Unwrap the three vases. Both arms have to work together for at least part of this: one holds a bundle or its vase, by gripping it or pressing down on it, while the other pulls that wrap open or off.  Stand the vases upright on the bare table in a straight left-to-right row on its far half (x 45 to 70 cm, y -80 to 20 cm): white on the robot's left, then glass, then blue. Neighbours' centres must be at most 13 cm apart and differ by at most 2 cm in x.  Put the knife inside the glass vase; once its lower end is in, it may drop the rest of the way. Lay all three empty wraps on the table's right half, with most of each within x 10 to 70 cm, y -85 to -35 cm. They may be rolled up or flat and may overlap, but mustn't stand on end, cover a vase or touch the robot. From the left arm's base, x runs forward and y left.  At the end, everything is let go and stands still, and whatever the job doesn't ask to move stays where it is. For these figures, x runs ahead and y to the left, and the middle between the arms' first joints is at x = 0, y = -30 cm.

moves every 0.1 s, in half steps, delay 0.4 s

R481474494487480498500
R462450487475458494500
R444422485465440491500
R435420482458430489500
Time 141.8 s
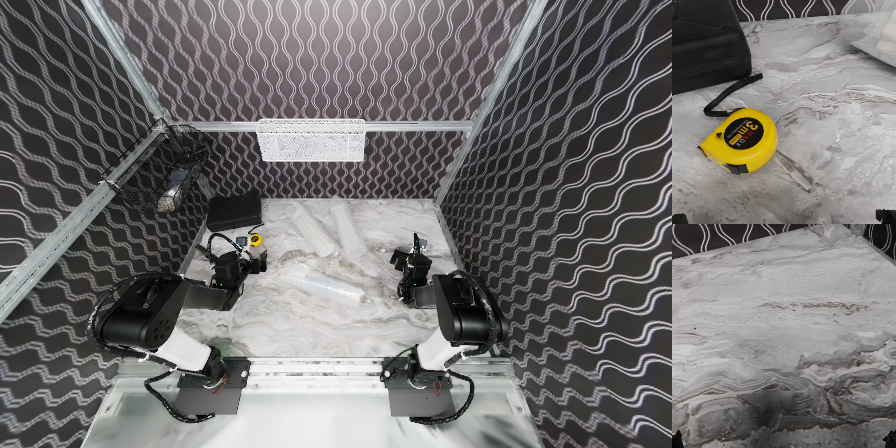C551 R573685365524540588595509470095 L418684366506539592600502492095

R426454468443426487500
R422484450430424487500
R410504437429422488500
R400506428431422489500
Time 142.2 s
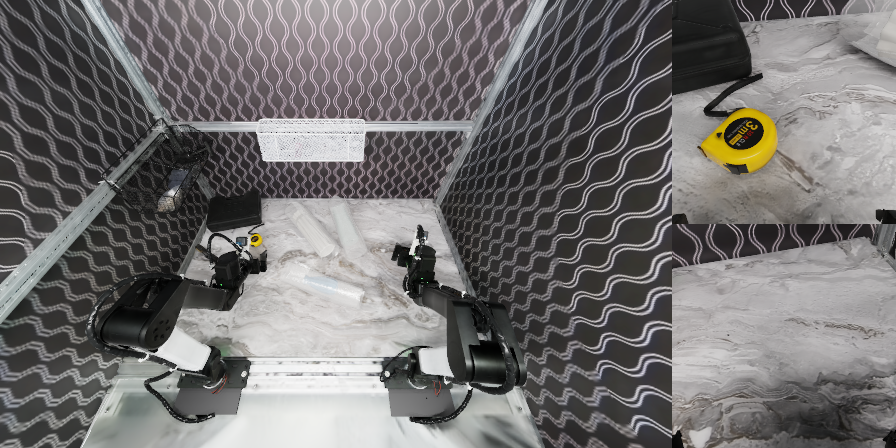C551 R569672366511543589599505485095 L418684366506539592600502492095

R382526419433422489500
R366544414432422487500
R361550412433424489500
R368542413437426487500
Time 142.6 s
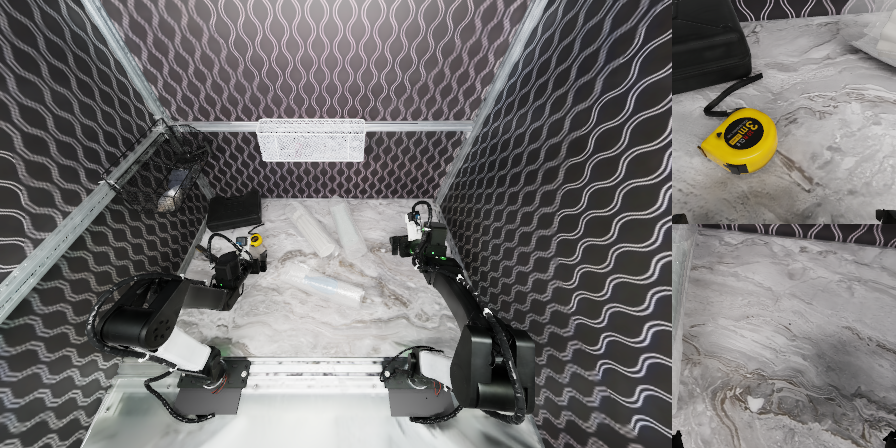C551 R558659365484564575597497523095 L418684366506539592600502492095

R377532417441430488500
R379526416443430487500
R381522415443430487500
R385520414443430487500
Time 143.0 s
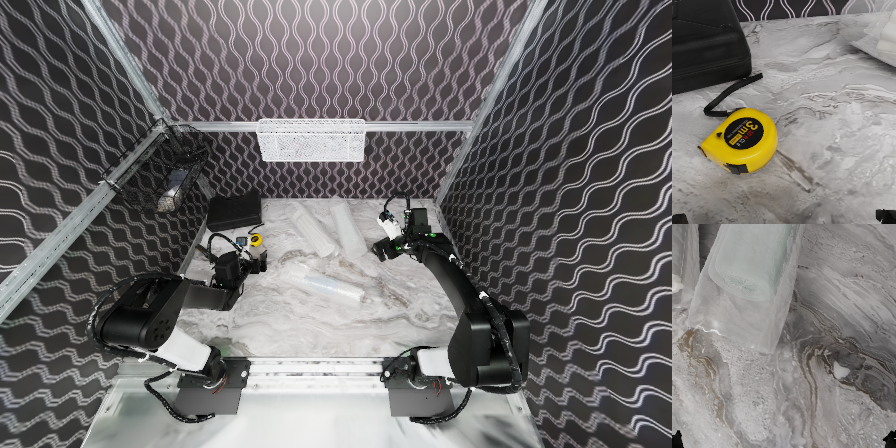C551 R536663357466583543581503558095 L418684366506539592600502492095

R389520413443432487500
R394518411442434485500
R406526413452452489500
R419532415461468492500
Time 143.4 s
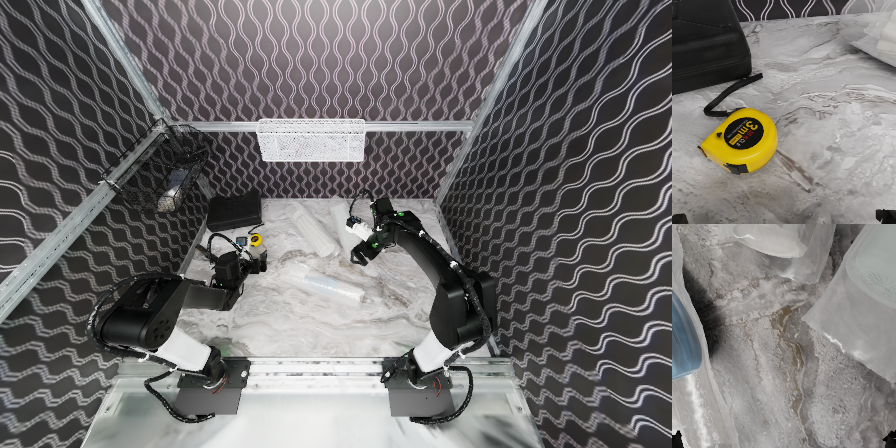C551 R515666351462592510557514581095 L418684366506539592600502492095

R459522427470484493500
R484506453480494496500
R502498474485500499500
R506496479487500498500
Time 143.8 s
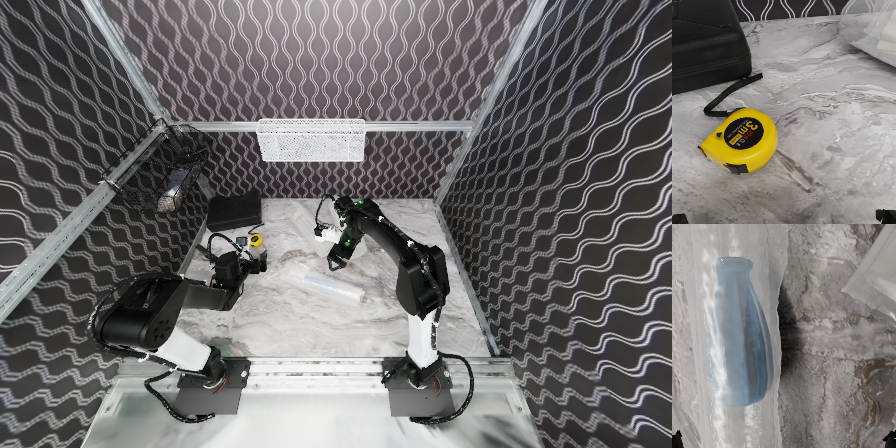C551 R496671344468593484533527590095 L418684366506539592600502492095

R506496479487500498500
R506496479487500498500
R506496479487500498500
R504496480487500498500
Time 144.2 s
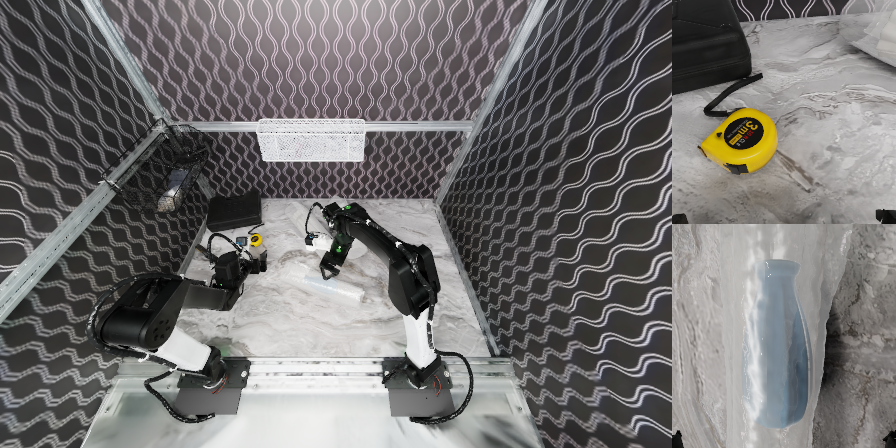C551 R493672340470593479530530591095 L418684366506539592600502492095

R504496482487500498500
R504498482487500498500
R506500479487500498500
R506502479487500498500
R506502479487500498500
R506502479487500498500
R506502479487500498500
R506502479487500498500
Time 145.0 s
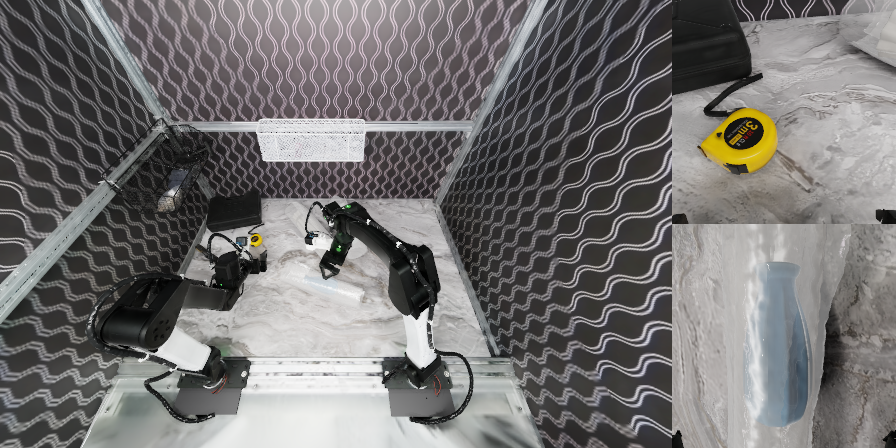C551 R493672340469593480530530591095 L418684366506539592600502492095

R506502481487500498500
R506502485491500497500
R504500492495500497500
R501498496
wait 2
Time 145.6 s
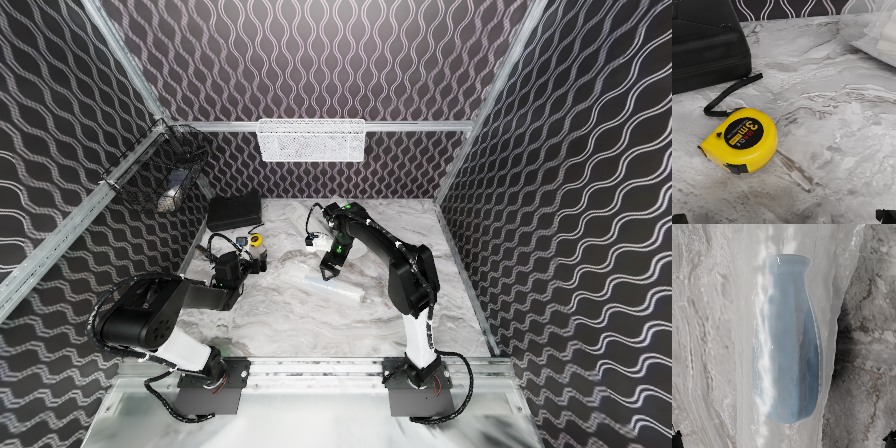C551 R494672338470592475531534589095 L418684366506539592600502492095

R489532493498498501500
R478566486498494501500
R472592480
R465602476
R465580484
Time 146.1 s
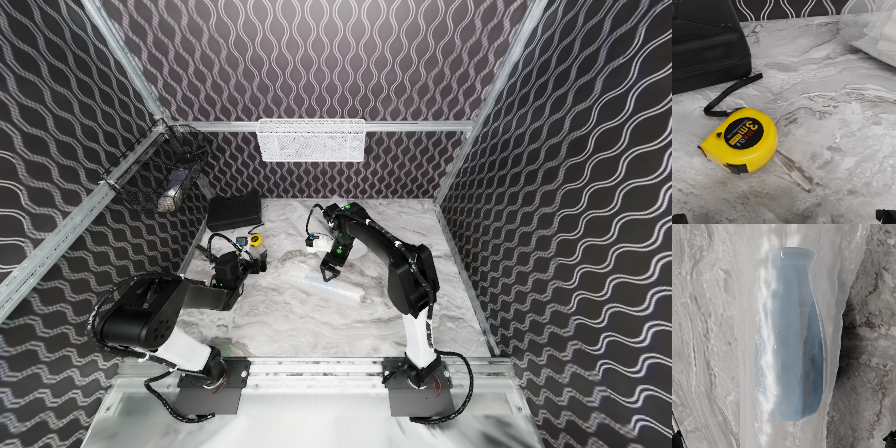C551 R494672338470592475531534589095 L418684366506539592600502492095

R469558496508500504500
R476534504508502506500
R482526502506500504500
R487522498
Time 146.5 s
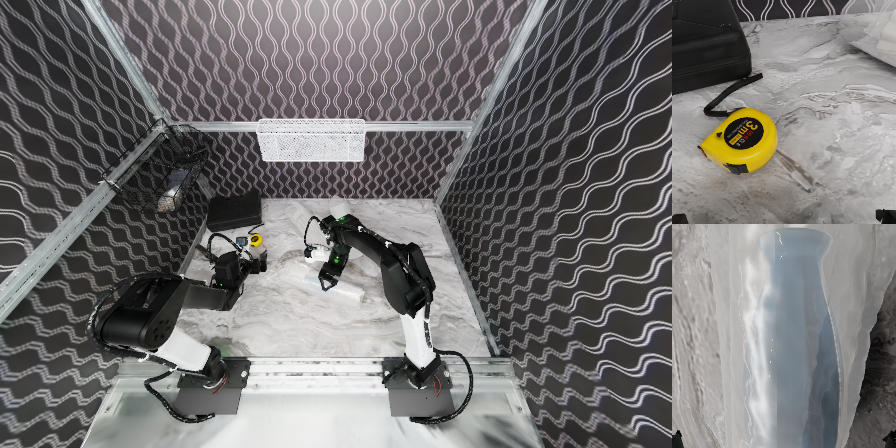C551 R492685334473592471529537588095 L418684366506539592600502492095

R488522496
R491520492500500500495
R493516492499500498495
R495512491499500498492
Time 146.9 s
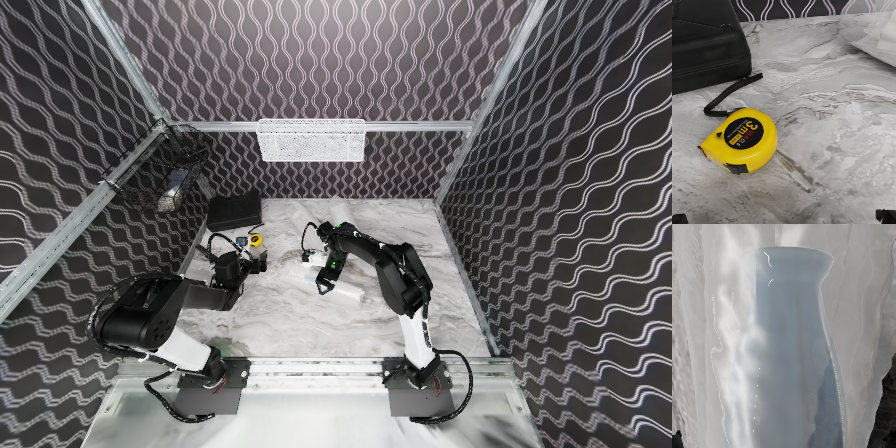C551 R489690334471592474529535589095 L418684366506539592600502492095

R495512491500498500492
R497512492500498500492
R498512494499498498492
R499512496501498497492
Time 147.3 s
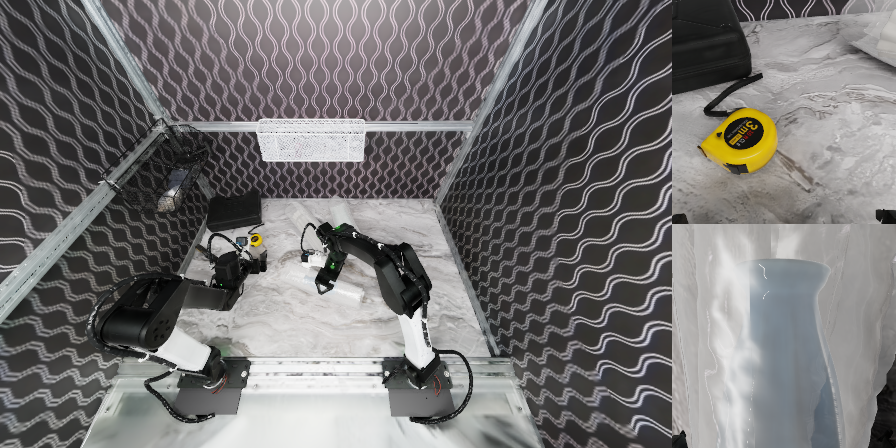C551 R488691334470592474529535589090 L418684366506539592600502492095

R499512496501498497492
R499512498501498497492
R499512498503498497492
R501512497503498497492
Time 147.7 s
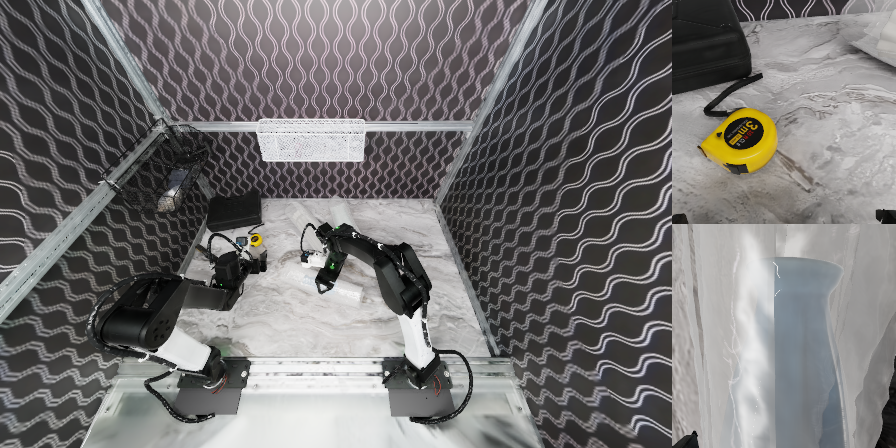C551 R488691333470591473529536589077 L418684366506539592600502492095

R502514499503498497492
R502514499503498497495
R502516499504498494506
R525492492504498494500
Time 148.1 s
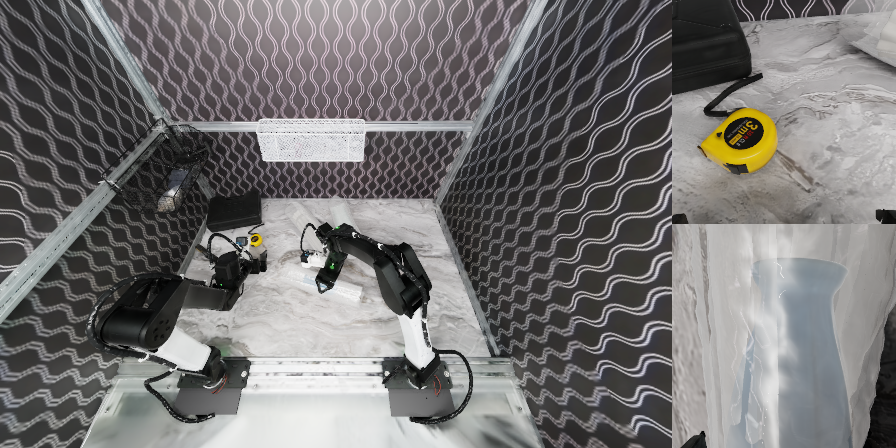C551 R488691333469591472529537588072 L418684366506539592600502492095

R547470484504498494500
R585460470504494494500
R613454458504488494500
R638460452506480498506
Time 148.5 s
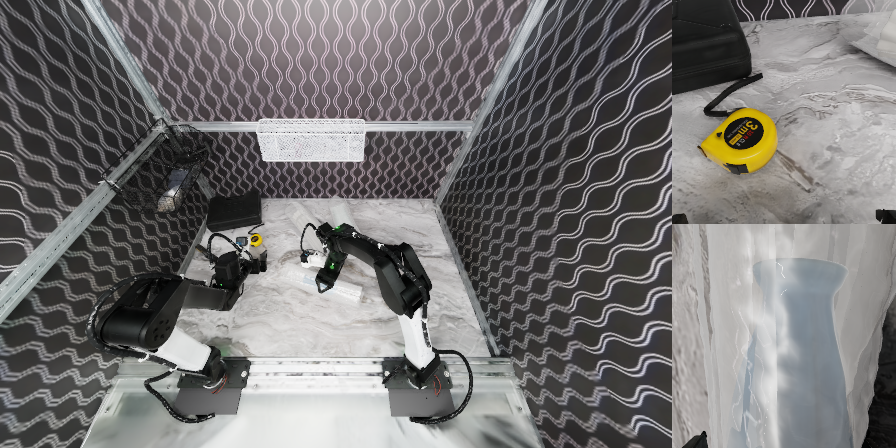C551 R487690333469591472529537588071 L418684366506539592600502492095

R649468446506472500500
R656480437506466500500
R659488432506462500500
R658490430506458500500
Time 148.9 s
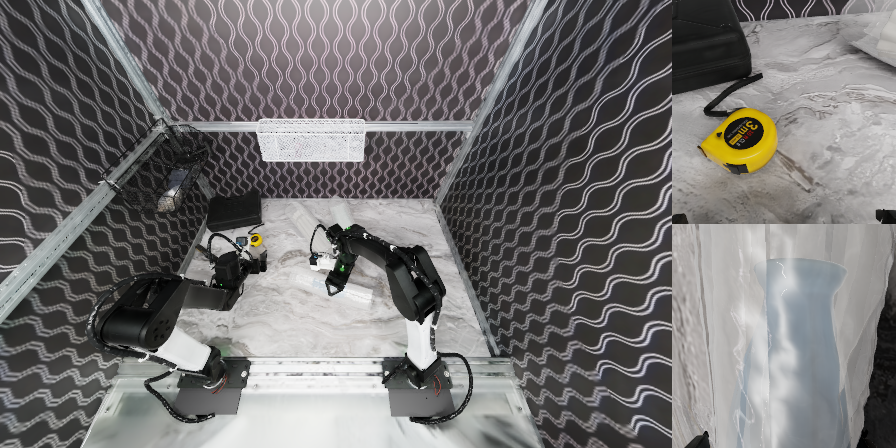C551 R502687328471591471529537588069 L418684366506539592600502492095

R660492430504456501500
R650496431504458501500
R641502430502460499500
R617512434499464498500
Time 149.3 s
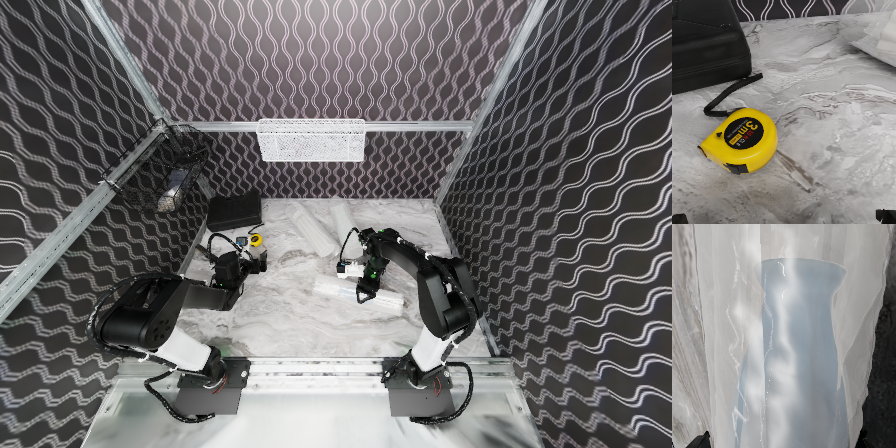C551 R524686321473591469521537591068 L418684366506539592600502492095

R598522440499470498500
R563522454497476499500
R534518468499480498500
R517518482503482495500
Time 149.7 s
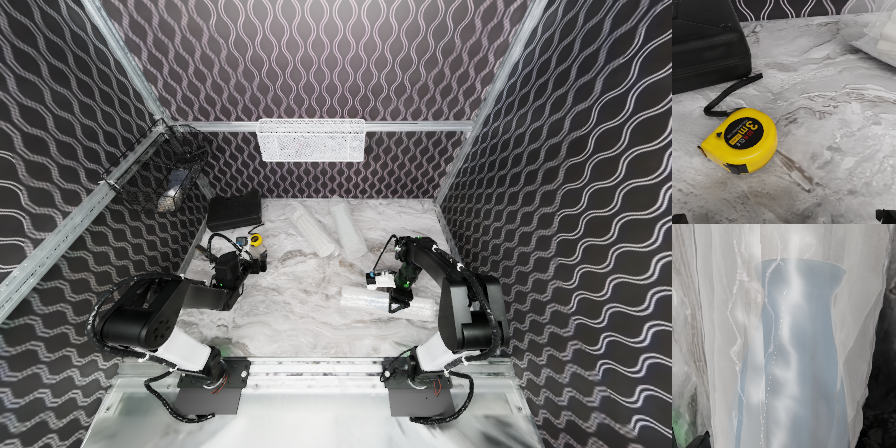C551 R547687314475592469511534593068 L418684366506539592600502492095

R514524485503484495500
R515524487503486495526
R513524489502488493526
R511516488500490494516
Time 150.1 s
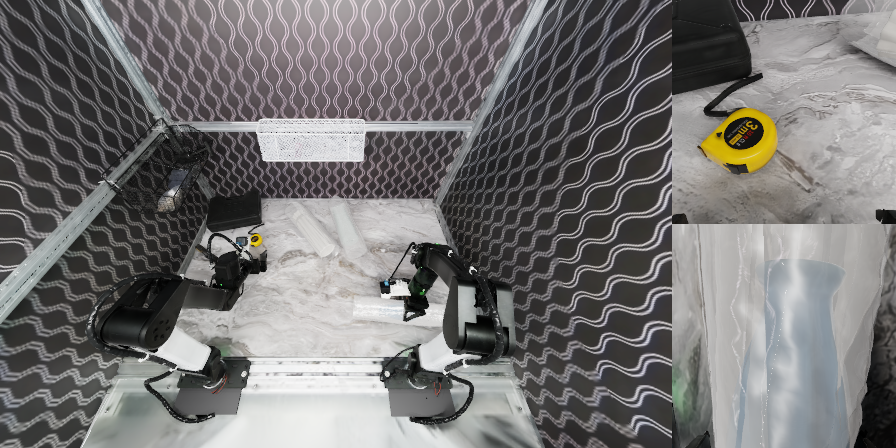C551 R556689308475591466505536593068 L418684366506539592600502492095

R509508491498492494500
R508506485497494497500
R507504483495494497500
R517454501495494497500 L552490491503490478495
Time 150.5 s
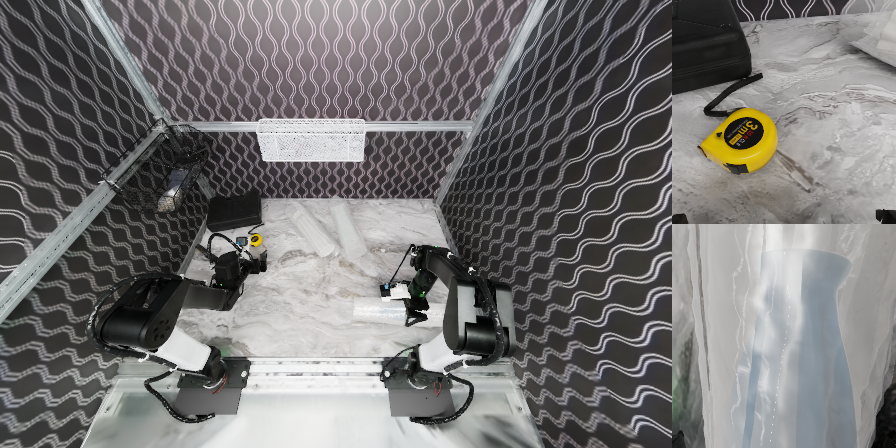C551 R557691309477592468502534594093 L418684366506539592600502492095

R527404518494494496500 L603480480506480454495
R533370535497502497500 L645470473509470434492
R533364529494508496500 L638460473510456423492
R519400513491528499495 L621452483513444418492
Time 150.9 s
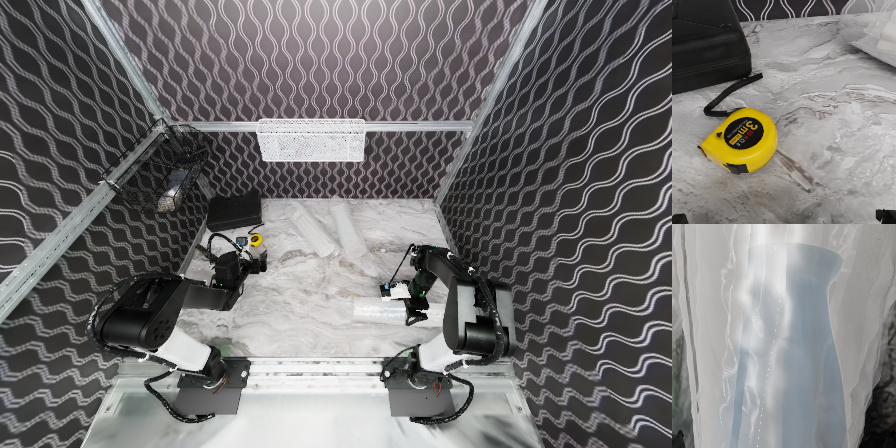C551 R557691309478592468501533594093 L419684366506539592600501493093

R508432512494546500495 L614452489512440416492
R499456522500564500492 L611468484508440417492
R494464538508576499492 L609476478504440418492
R492464553516582499492 L610478476504440418492
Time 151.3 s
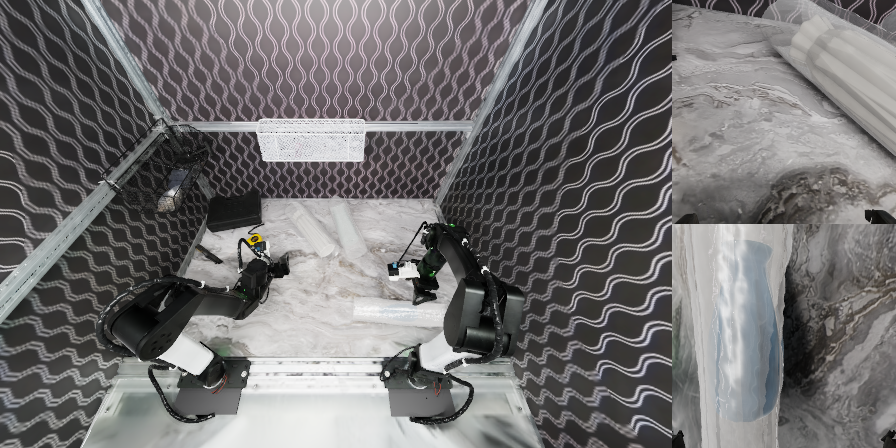C551 R563671322478595479507523597092 L450680360514533593595469497082

R495462567524586496492 L612478475503442421492
R498456577532590494492 L598496484503446434492
R500454582534592493492 L584516493502450449492
R499454587536592494492 L559550512499454473492
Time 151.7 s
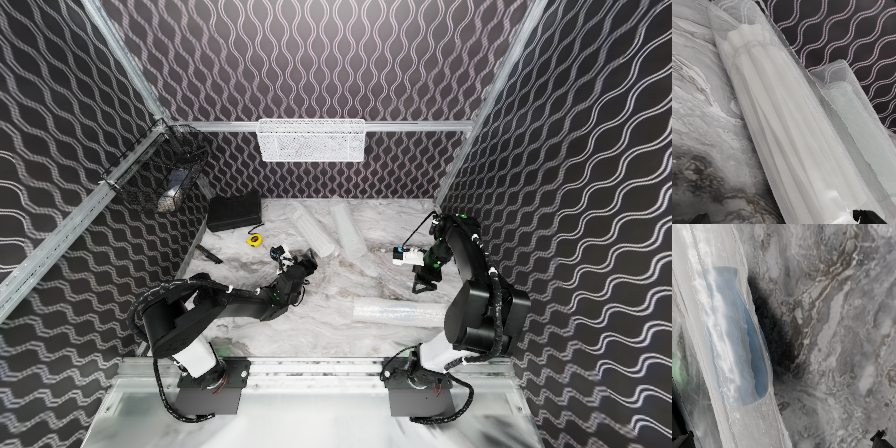C551 R563667326474595486533523592082 L472673357508526596576436511072

R500456589536590494492 L544570525499458490492
R504464568530570494492 L518562521499468503492
R510474547522550495492 L499544511499478509492
R511482526515530495492 L484520501499484509492
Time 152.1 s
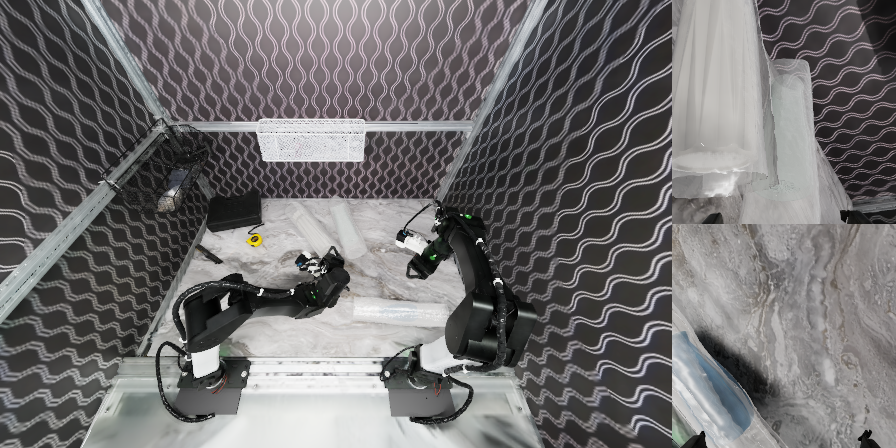C551 R563662338476596511573510568069 L497670356497523597541412523059

R509486516511516494495 L485506501501488508494
R506488511511508494500 L487506500503492508500
R504488507508504493500 L487510500501492508500
R504488507508504493500 L489510497501494508500
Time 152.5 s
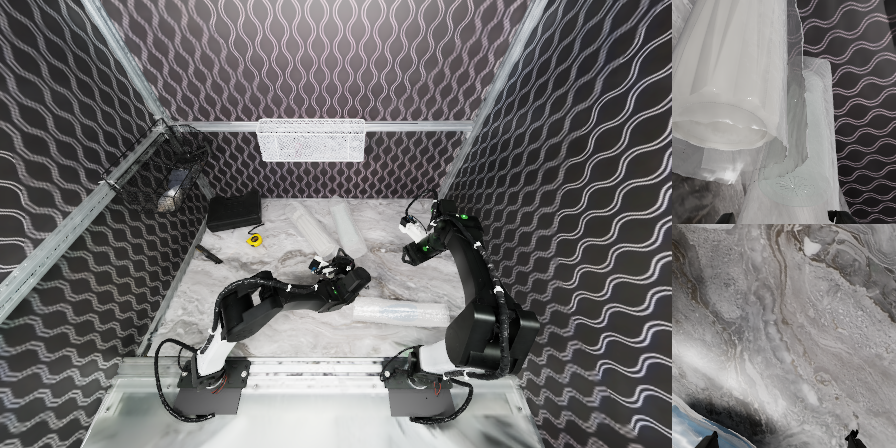C551 R562659345482595524589505545058 L501678359487525596537411528047

R504488505508502493500 L487512498501494510500
R504488505508502493500 L489512499501494510500
R504488505508500493500 L489510499501494510500
R504488505508500493500 L489512499501494510500
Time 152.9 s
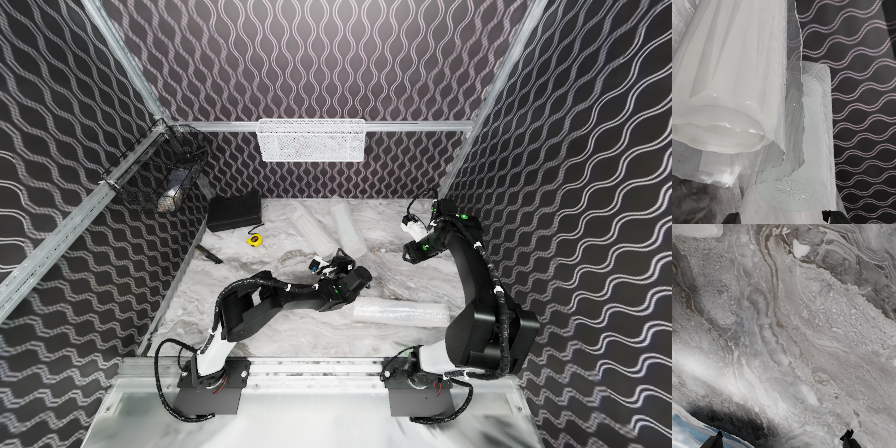C551 R563659345483595525590505543056 L501677359486525596535411528045

R504488505509500495500 L489512499499494511500
R504488505509500495500 L489512499499494511500
R504488505509500495500 L489512499499494511500
R504488505509500495500 L489510499501494508500
R502488506509500495500 L489510499501494508500
R503490503508500493500 L491510499501496508500
